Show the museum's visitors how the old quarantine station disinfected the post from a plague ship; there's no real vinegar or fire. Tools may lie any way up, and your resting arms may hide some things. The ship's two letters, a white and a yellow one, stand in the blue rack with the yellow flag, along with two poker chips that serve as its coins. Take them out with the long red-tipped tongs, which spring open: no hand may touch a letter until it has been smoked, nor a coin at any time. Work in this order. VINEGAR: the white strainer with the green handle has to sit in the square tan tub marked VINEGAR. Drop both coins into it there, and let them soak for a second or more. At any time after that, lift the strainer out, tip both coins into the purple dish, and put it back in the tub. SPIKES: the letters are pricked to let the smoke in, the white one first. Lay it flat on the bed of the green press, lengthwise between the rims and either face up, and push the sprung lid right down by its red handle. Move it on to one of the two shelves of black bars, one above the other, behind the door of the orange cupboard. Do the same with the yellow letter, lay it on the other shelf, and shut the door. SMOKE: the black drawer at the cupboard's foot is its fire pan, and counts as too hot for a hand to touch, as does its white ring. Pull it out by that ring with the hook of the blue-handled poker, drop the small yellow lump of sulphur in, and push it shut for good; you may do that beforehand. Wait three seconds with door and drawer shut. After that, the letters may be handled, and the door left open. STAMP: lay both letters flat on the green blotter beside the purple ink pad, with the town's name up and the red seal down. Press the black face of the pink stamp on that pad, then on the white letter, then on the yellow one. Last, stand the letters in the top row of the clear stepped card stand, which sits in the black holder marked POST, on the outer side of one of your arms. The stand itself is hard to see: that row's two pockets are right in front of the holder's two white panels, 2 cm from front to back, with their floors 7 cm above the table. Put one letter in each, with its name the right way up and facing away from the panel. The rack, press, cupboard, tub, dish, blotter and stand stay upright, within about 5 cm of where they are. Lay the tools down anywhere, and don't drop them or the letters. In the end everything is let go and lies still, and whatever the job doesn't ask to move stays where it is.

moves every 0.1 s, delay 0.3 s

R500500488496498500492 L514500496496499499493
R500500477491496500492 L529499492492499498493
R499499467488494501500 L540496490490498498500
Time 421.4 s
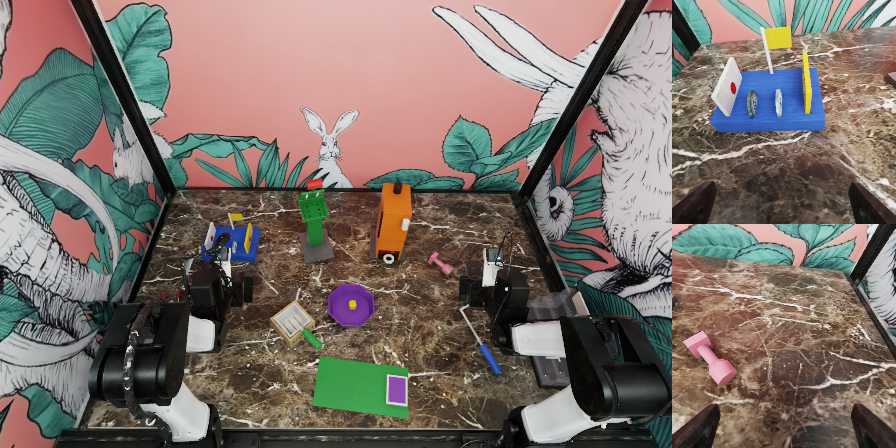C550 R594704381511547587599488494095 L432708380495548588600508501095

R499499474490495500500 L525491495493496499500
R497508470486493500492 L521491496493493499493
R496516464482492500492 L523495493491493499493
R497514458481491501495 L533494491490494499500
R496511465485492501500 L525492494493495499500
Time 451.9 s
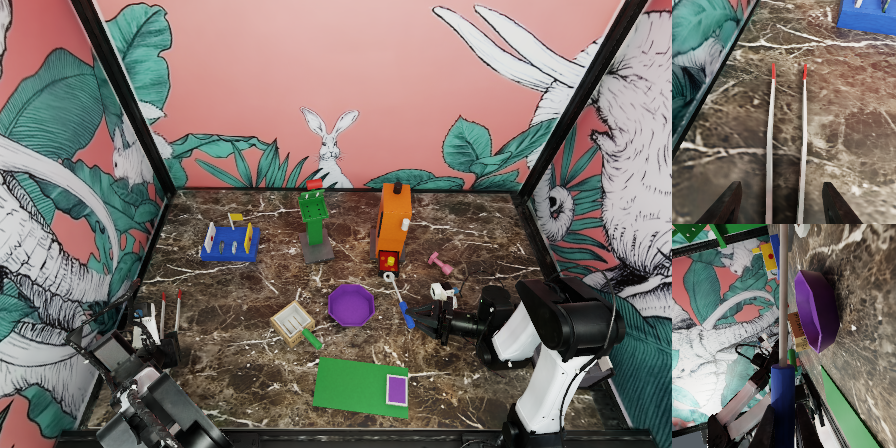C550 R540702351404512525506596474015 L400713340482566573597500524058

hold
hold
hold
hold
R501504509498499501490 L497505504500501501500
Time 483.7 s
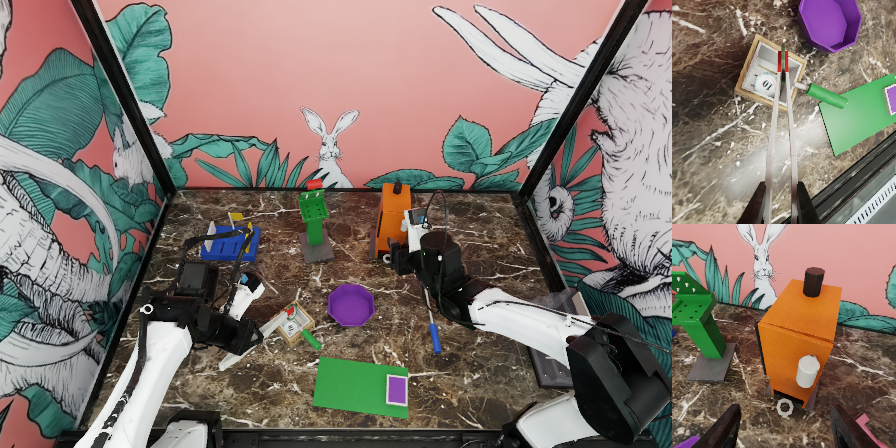C550 R538674388475537589596500527064 L460691329546586521583466457020

hold
R498500508 L500505503
R496501515 L500512504
R494501521499501500500 L500518504
R493502521 L500520505501501501490
R489502508499501501500 L500518506
R486502496 L499517506502501501490
R486503484 L499514506
R485503478 L499511505
R485504477498500500500 L499506506
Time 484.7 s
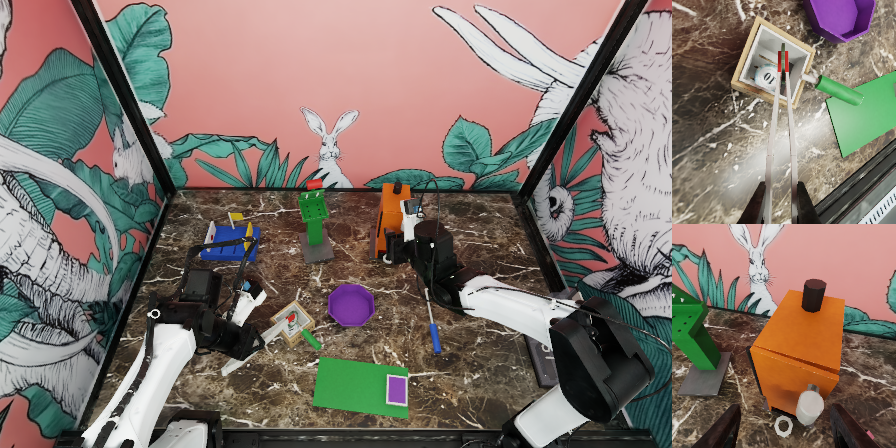C550 R537674394478537590597500524064 L460698329546587519583465457020

R481504475 L499503505
R487504471498497501500 L499502505
R495504467498495501500 L499502503
R513503478499496501500 L499502503500500501514
R526501492 L499502502500500501510
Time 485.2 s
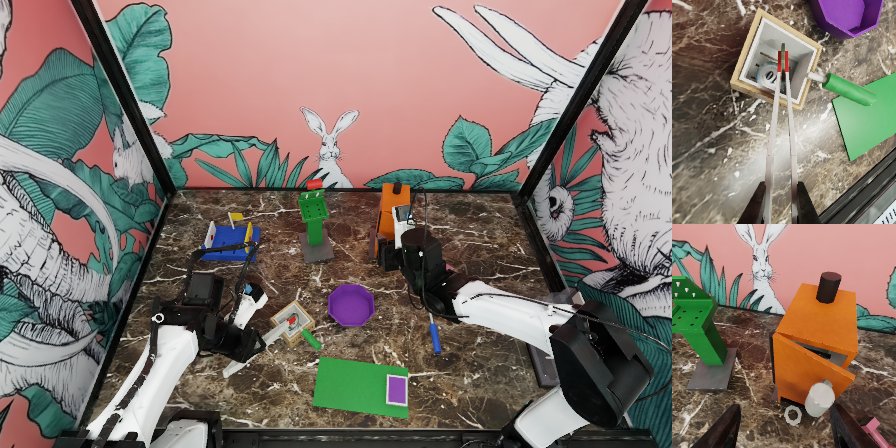C550 R532674389480538590597499523064 L460701329546586519583465456020

R521502511500498501500 L499502502500500501506
R513504524 L499501502
R494505523500498500500
R480502522
R468499506501498501500
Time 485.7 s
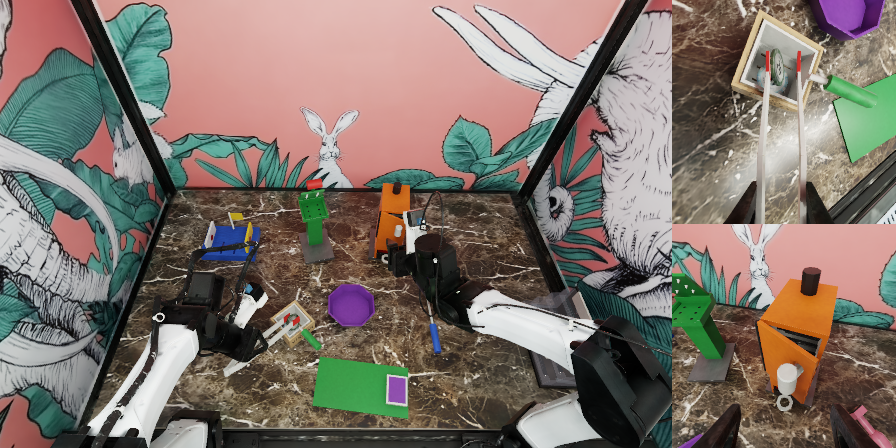C550 R538673387479538590597501522064 L460701330546586520583465456032

R461498492
R456499484500498501500 L499485498
R457500485 L499470497
R469500491 L499467497
R476502498 L495464505504499501500
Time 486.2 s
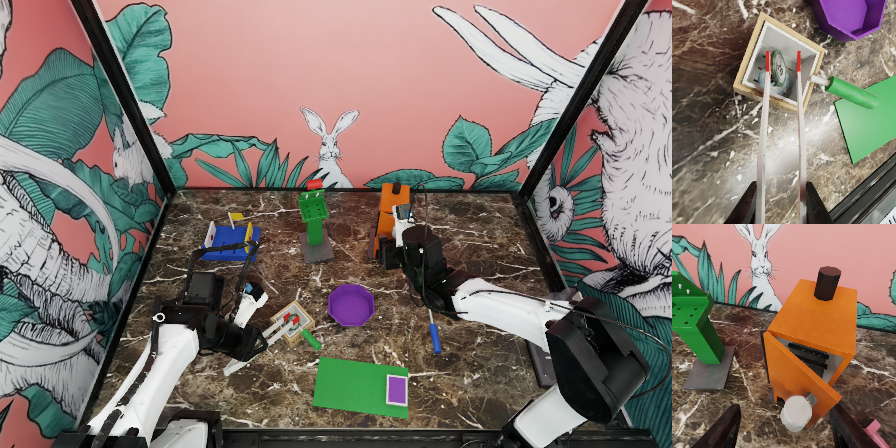C550 R530675390479539589597499524064 L459701330546587520583466456032

R479503505499501500500 L490468508505498502500
R481503506 L479481516507495504500
R484504503 L470494522508491505500
R489504500 L465506525508490506500
R491503500 L473507522507493505500
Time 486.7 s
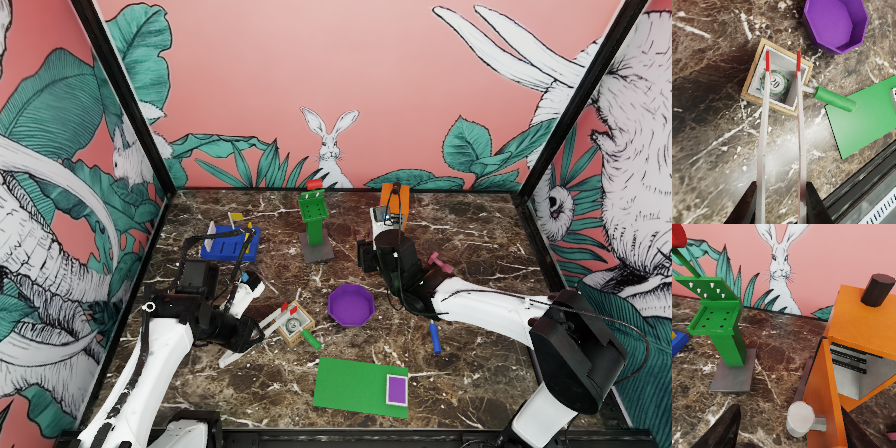C550 R520674390478539590597500524064 L458691332545586524584469456032

R492503499 L472508523508493506500
R492503498 L469506526510492506500
R493503497 L463506530512489507500
R493503498 L472504524510492506500
R500502489500499501500 L471503525511492506500
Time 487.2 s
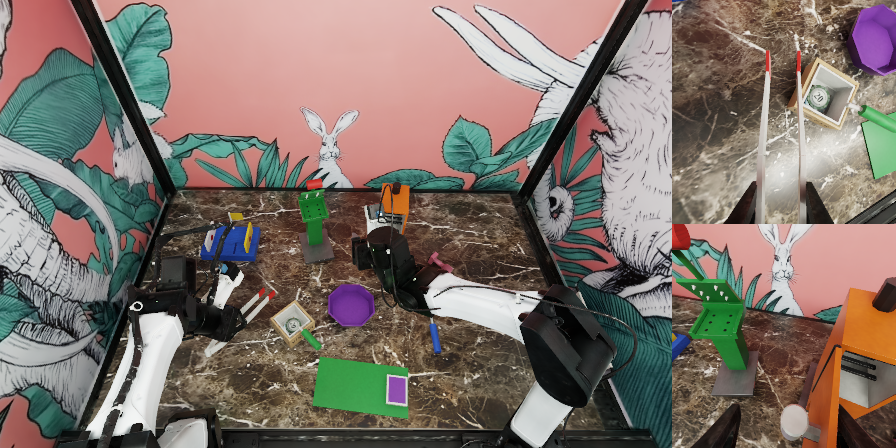C550 R518675391479539590597499524064 L445694341535587536591477466032

R509500480 L468503528511491506500
R518499473501499502500 L461505531512488507500
R518495477 L471502525510491506500
R519491478502501503500 L470501526511491507500
R519495477501501502500 L466500529512490507500
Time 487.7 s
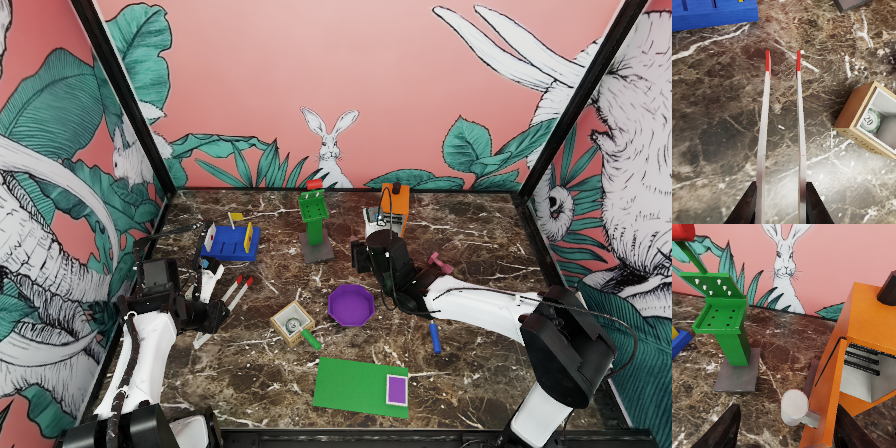C550 R518676388478540589597499524064 L435697348525585547596485475032

R524502470499502500500 L458503532512487507500
R520503477 L468500525510489505500
R515498472 L468499526511489506500
R511496466 L467500527512489506500
R511496461499502498500 L464504528511488506500
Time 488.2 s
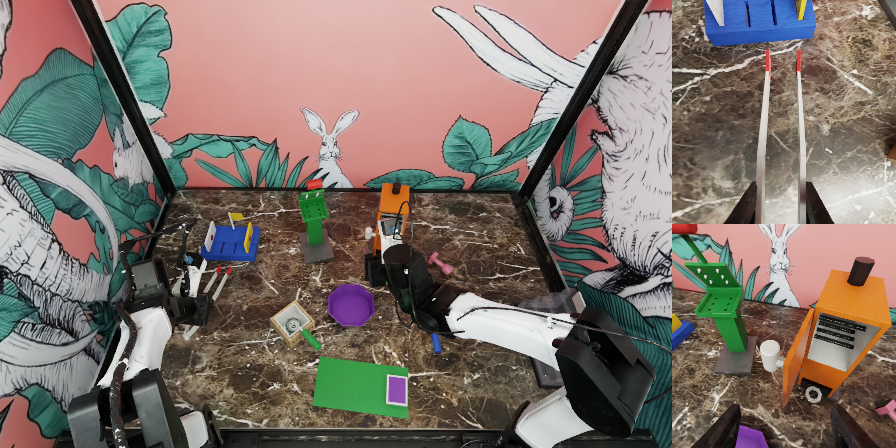C550 R525675380478539589597500524064 L423702356514582556599493486032

R512498471499503498500 L471501523509490504500
R511500478499503498500 L482495522508494504500
R509504481498502497500 L489492520508496503500
R507503480498501497500 L492494519506497502500
R507501482499500498500 L493494518506497501500
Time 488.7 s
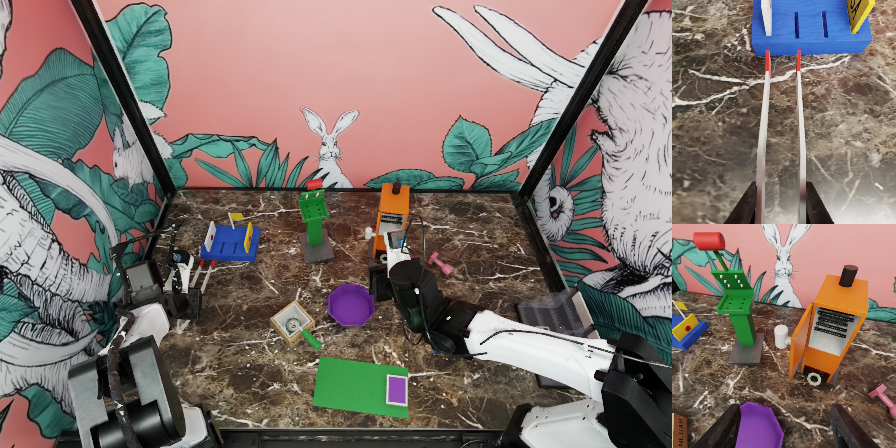C550 R525669369477537590597502525064 L414706363503578562600499496032

R507501485 L495493517505498501500
R507502487 L496491517506498502500
R507503488500501499500 L496489517506498502500
R507502489 L495489517506498502500
R507501489 L495490517505498501500
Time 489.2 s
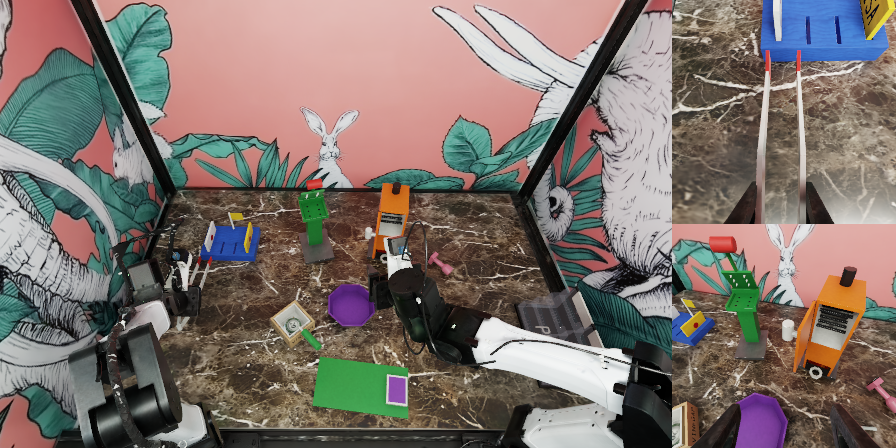C550 R524667363475538589596501526064 L413709365502578562600500497032

R507503490 L495489516505498501500
R508505492 L495487515506499502500
R509505495 L494485515506499502500
R509505496 L494484515506499502500
R508504496 L494485514506498502500
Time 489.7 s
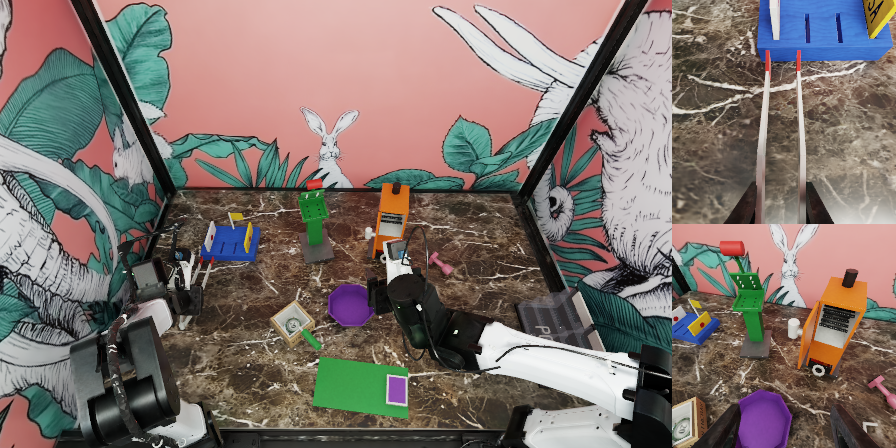C550 R523665361474537589596502527065 L413710366502578562600500497032

R508504496 L494485514506498502500
R508504496 L495488511505499501500
R507505497 L497492507503499501500
R505506498 L499496504
R502505499
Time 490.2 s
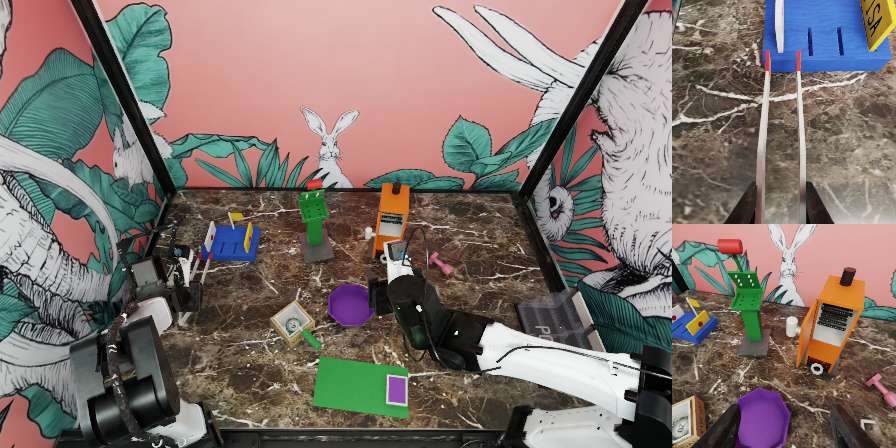C550 R524665360475537590597501526065 L412708369500576565600501498032

R501502500
hold
hold
hold
R496505514500507500500 L499503507
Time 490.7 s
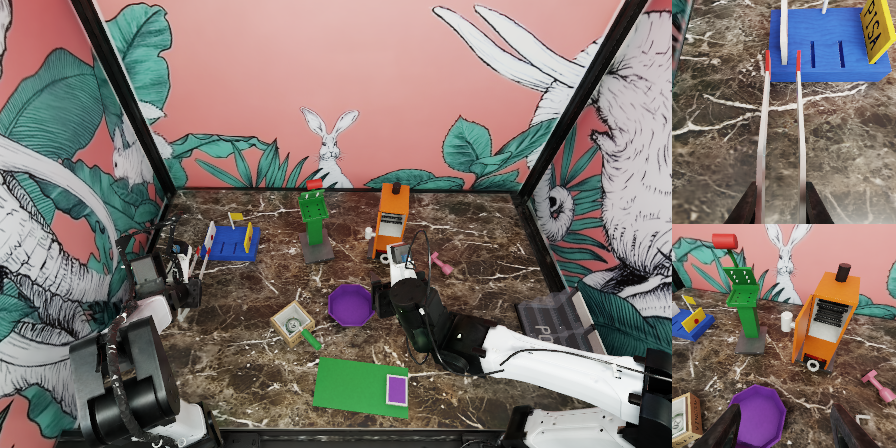C550 R526667359476538590597500525065 L411706370499575566600502499032

R491509527500515500500 L499506514501501500500
R490508527500514501500 L499505513
R489503533502518503500 L499506514
R491497536503522505500 L499505516
R492494532503518504500 L499504514
R495502533502519502500 L500504510
R498507535501520501500 L499502507
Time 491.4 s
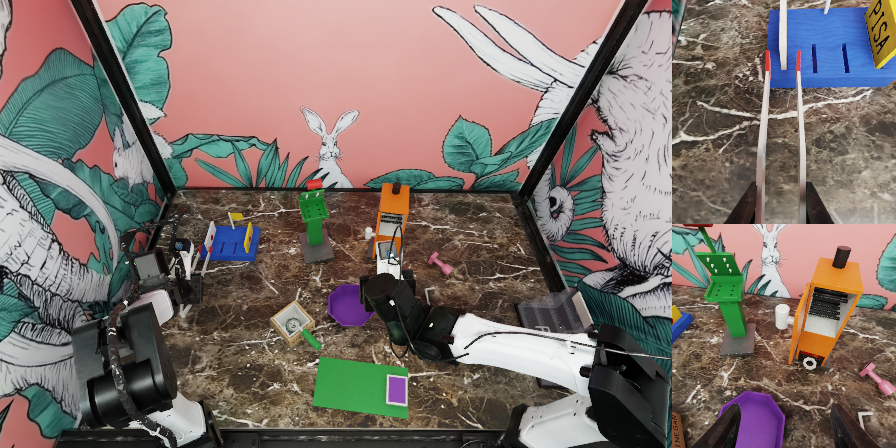C550 R522673366490540591599498512065 L411709375500575566600501498032

R495507536501519500500 L499501506
R499508538500515500500 L499501504
R506505538500511500500
R510502538500512500500
R509502535500515499500
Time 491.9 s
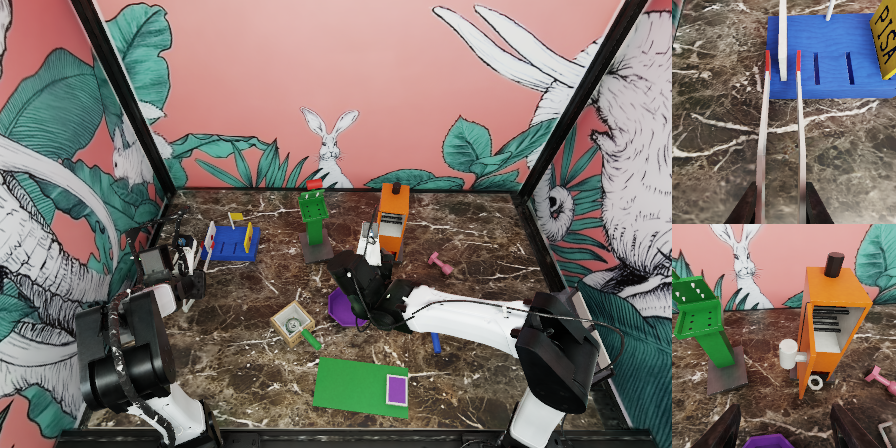C550 R517675379508539592600501491065 L411710378500575567600502498032

R496504524500518498500 L500501500499501500477
R487505515499521497500 L500501500499501500477
R488503510499523497500 L500501500499501500487
R493501504498523497500 L500501499499500500488
R504503498498517495500 L500501499499500500488
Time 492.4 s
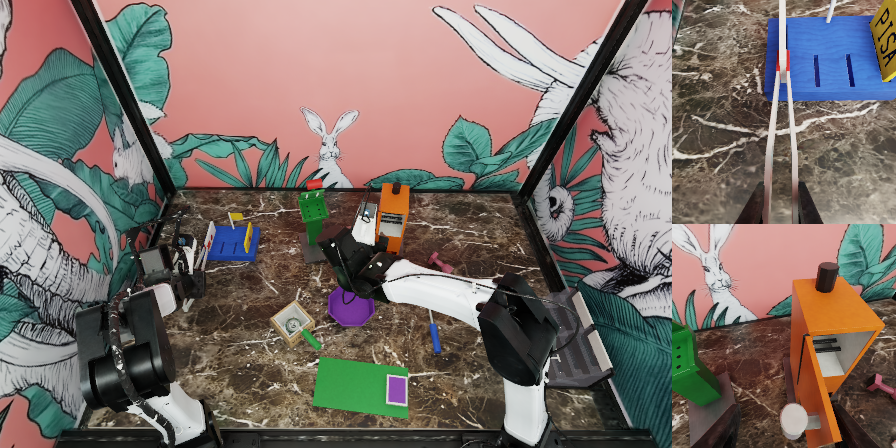C550 R516674394526538589595504470065 L411710379500574567600502498022

R513506493497511493500
R516509490496507492500
R510506494498504493500
R506504498499503495500 L501493496
R504504499499502495500 L502485493498500500490
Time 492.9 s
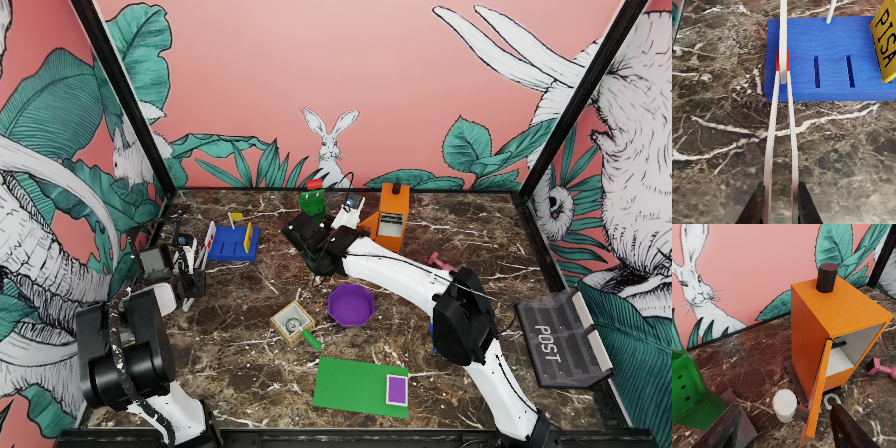C550 R513674396540539583589505454065 L411710379500574567600502498022

R502504500499501496500 L503479491
R501502500500500497500 L503474489498501499490
L502480490
L502483490
L503487489500501500490
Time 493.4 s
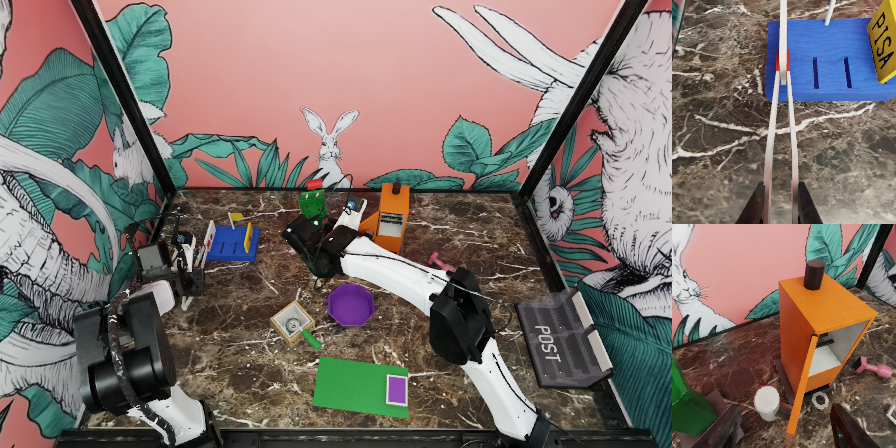C550 R515675395544539581587501451065 L411706378500576566600501498022

L502484490
L500482492503501501490
L499483493
L499485494
L499485494
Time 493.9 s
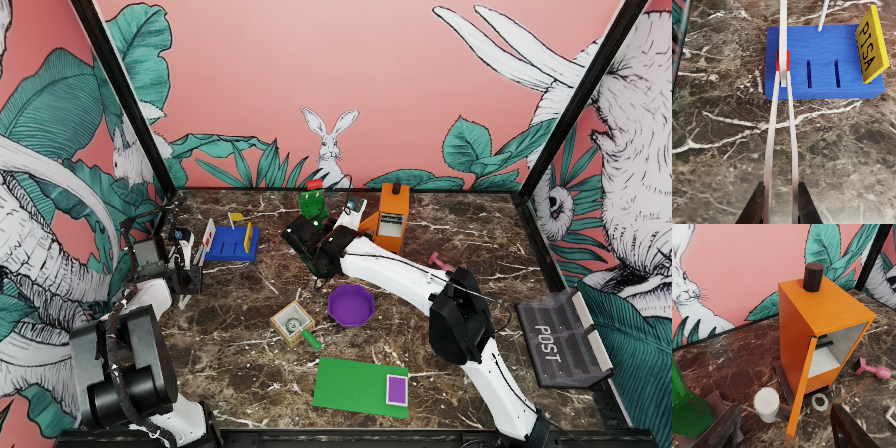C550 R515674395545538581587501451065 L412702376501577564600501498022

L500484495503501500490
L500485497504501500490
L501488498504501500490
L501490498503501500490
L501491498
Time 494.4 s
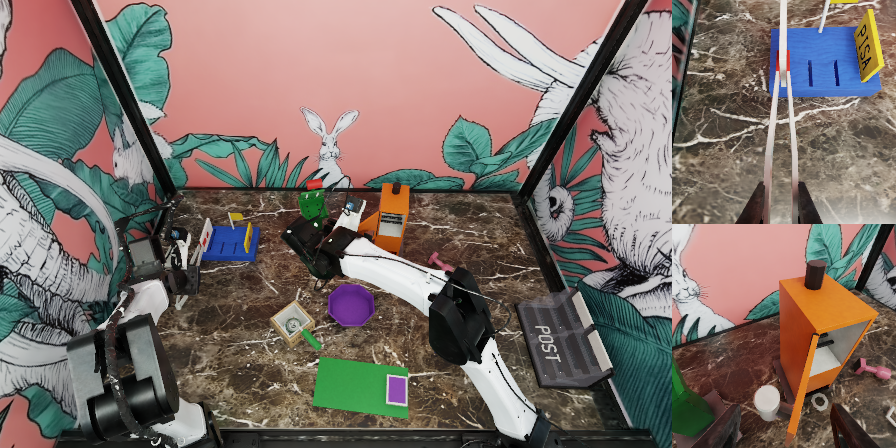C550 R515675395545538581588500452065 L411699374500577564600502498022

L501491499
L501493499
L501496499
hold
hold
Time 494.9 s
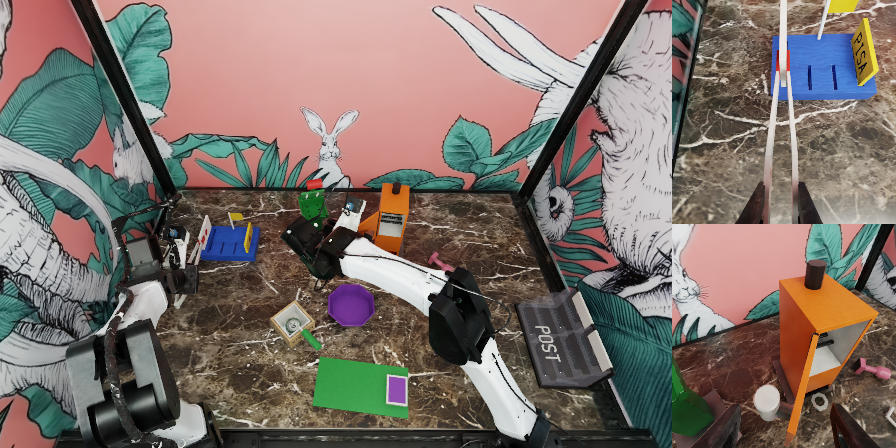C550 R515675395545538581588500452065 L411697374500575566600502498022

L501502499
L500502499
L500502499
L500502499
hold
L500502499
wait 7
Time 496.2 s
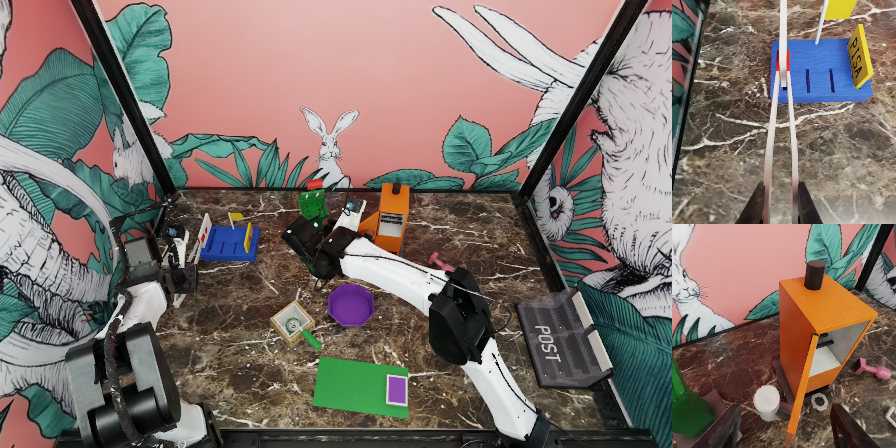C550 R515675395545538581588500452065 L411697374500575567600502497022

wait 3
R491500488500501500500
R482500477500502499500
R479499475
R476512472500499495500
R481526470498496488500
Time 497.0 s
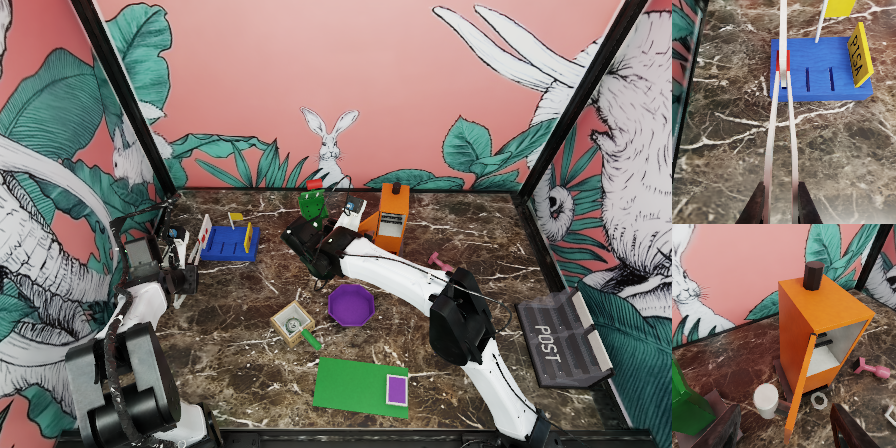C550 R514673393544538581588501452065 L412697374500575566600502497022

R489525481498497489500
R490521480499493488500
R492514478500488487500
R491512473500484485500
R483499470503481488500
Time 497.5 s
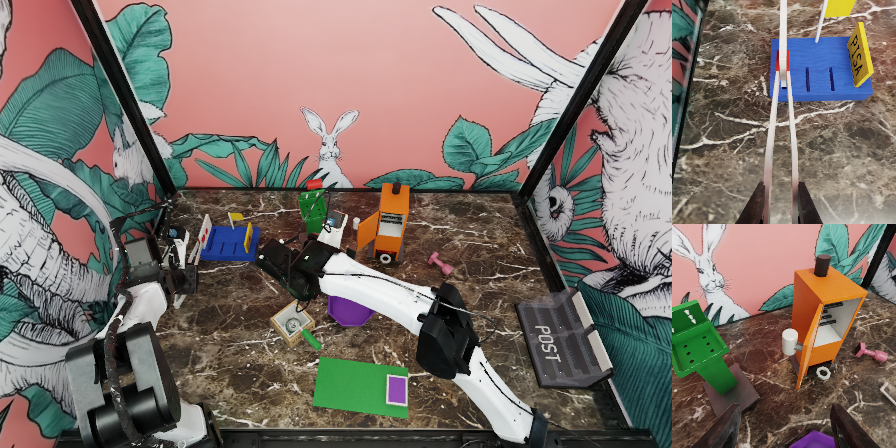C550 R503674381539537584591499458065 L412697374500575566600502497022

R478495472504480490495
R480501473502480488495
R480508474501480486495
R480510473500480486500
R479509472499479486500
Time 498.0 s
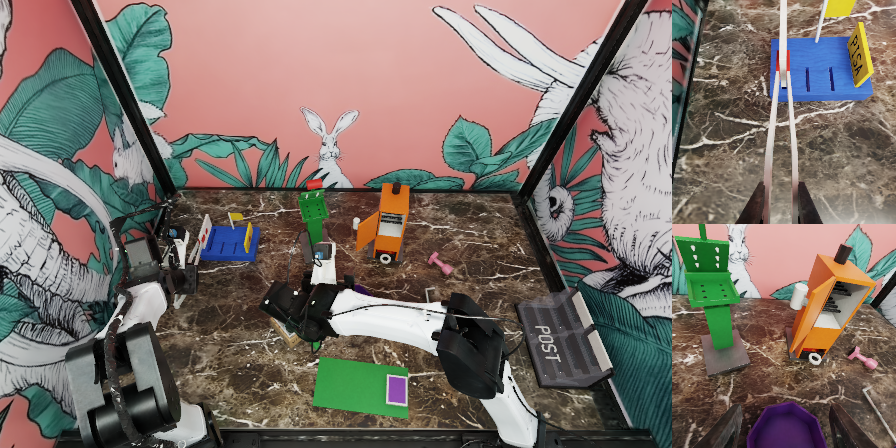C550 R501679367527535590596479479061 L412697374500575566600502497022

R479508471499479487500
R479508470498479487500
R478511469497478487500
R477513468497478487500
R478514468497477486500
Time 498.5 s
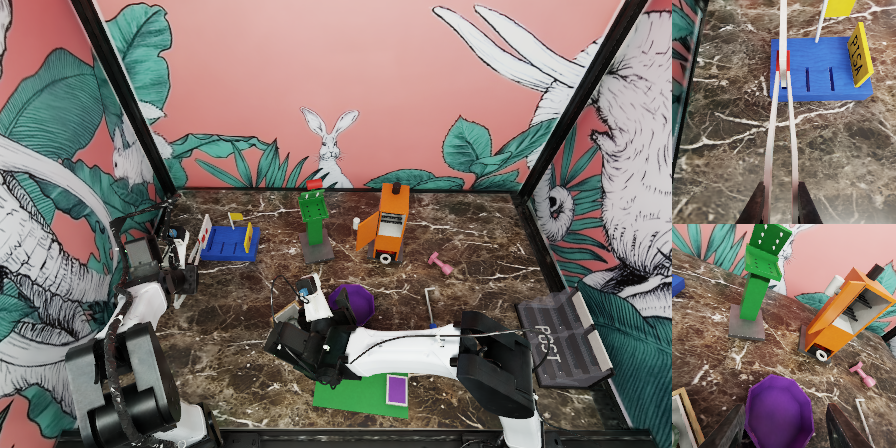C550 R497684354509532594591459505058 L412697374500575566600502497022

R477515467496477486494
R477514467496477487494
R476514466496477487500
R477514466496477487500
R482511476497483492500
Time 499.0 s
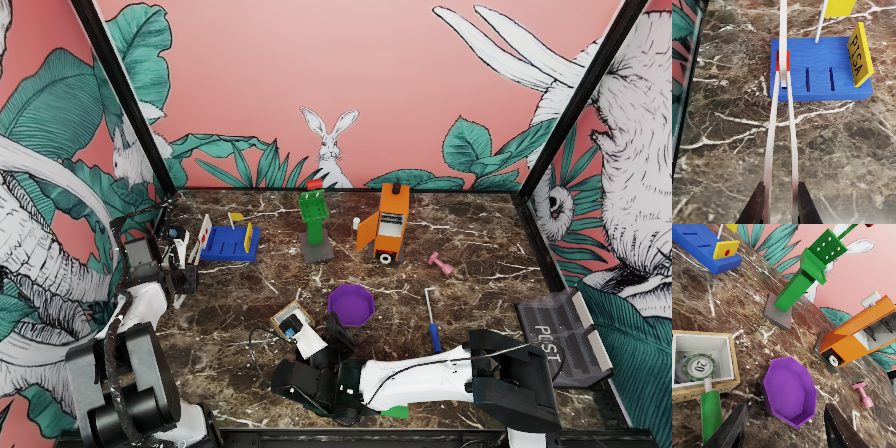C550 R492689340490535593575441530054 L412697374500575566600502497022

R482511480497485494500
R482511483497485495500
R483509485497488497500
R487511493498491498500
R491511502498495499500
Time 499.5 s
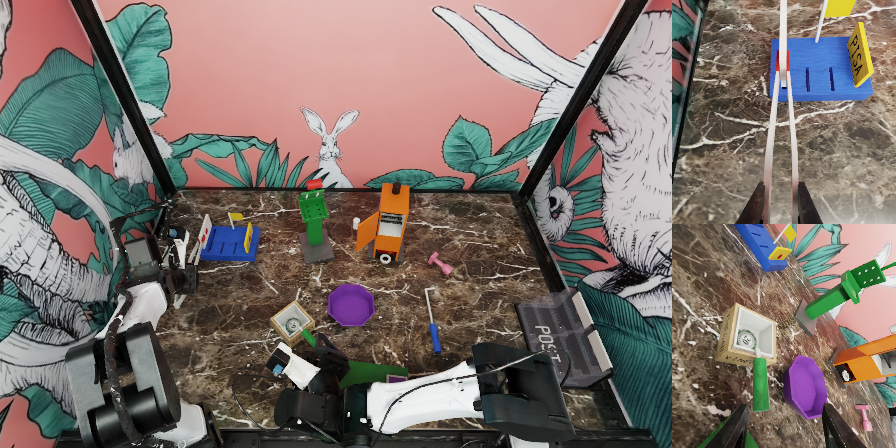C550 R486693329475541588555431548053 L412697374500575566600502497022

R494513506498497500500
R494514507498498500500
R495515508
R495517508498499500500
R495519508498499499500
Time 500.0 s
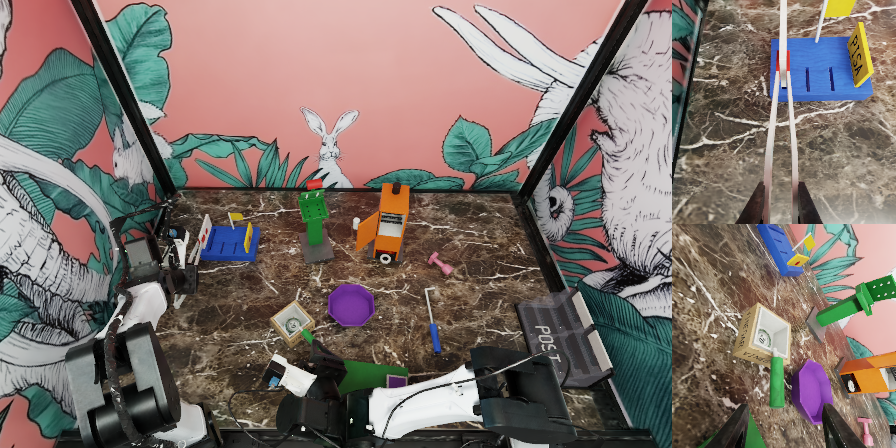C550 R485695327470542586549430552053 L412697374500575566600502497022

R495520508
R495520506
R495520504
R495518502
R495517502
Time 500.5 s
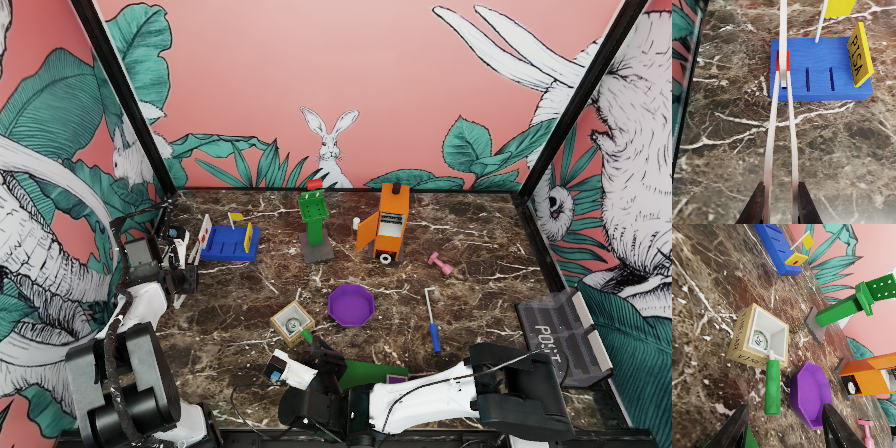C550 R485696329470542586549430551053 L412697374500575566600502497022

R495517502
R495517502
R496515502
R497508501
R498501500
